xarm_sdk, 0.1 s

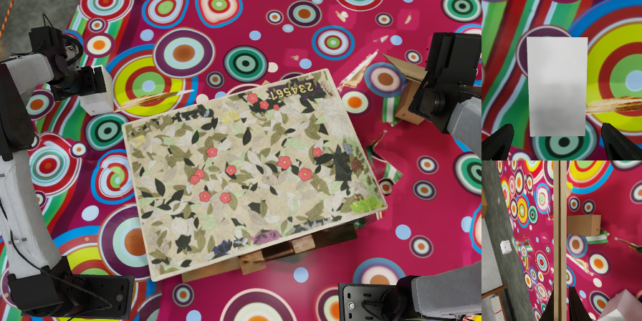R 424 -405 322, 53 -47 -70, -66 28 -69, 11. L 532 440 106, 34 8 -94, 24 -97 1, 90. Camera 50 -21 938, 32 2 -95, 3 -100 -2
right.set_servo_cartesian([424.1, -405.3, 322.2, -135.5, -9.2, -121.9])
right.set_gripper_position(106)
left.set_servo_cartesian([531.8, 439.6, 106.1, 179.6, -20.4, 13.8])
left.set_gripper_position(834)

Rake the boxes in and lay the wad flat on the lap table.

right.set_servo_cartesian([433.4, -417.7, 324.4, -128.3, -11.5, -124.9])
right.set_gripper_position(0)
left.set_servo_cartesian([531.8, 439.6, 106.4, 179.5, -20.5, 13.9])
left.set_gripper_position(846)
